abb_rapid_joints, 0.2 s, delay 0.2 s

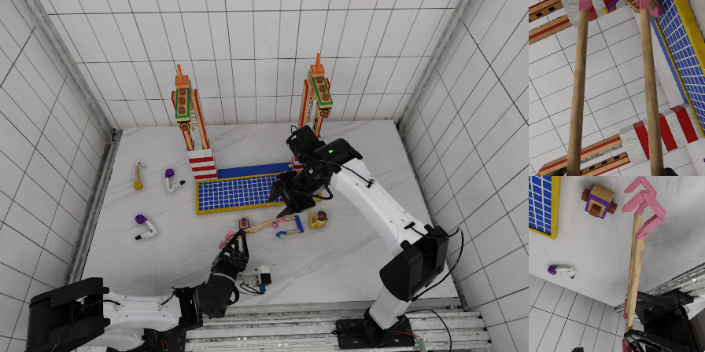R joints 30 99 101 -76 -30 94, 274 -48 225, -7 55 -83, -87 -44 -22, 45. L joints -74 76 17 46 -58 101, 218 56 156, 95 -28 -12, 0 39 -92, 53. Camera -99 -2 933, 55 -2 -83, -4 -100 0
T_ROB_R: MoveAbsJ [30.1,99.4,101.1,-76.5,-30.4,94.3], vmax, fine, tool0;
T_ROB_R: g_MoveTo 44.7;
T_ROB_L: MoveAbsJ [-73.9,75.9,17.4,46.1,-57.5,101.3], vmax, fine, tool0;
T_ROB_L: g_MoveTo 53.2;

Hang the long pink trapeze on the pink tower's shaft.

T_ROB_R: MoveAbsJ [30.2,100.5,100.5,-77.7,-30.6,94.5], vmax, fine, tool0;
T_ROB_R: g_MoveTo 44.0;
T_ROB_L: MoveAbsJ [-73.8,74.8,17.6,48.5,-58.2,101.6], vmax, fine, tool0;
T_ROB_L: g_MoveTo 12.9;
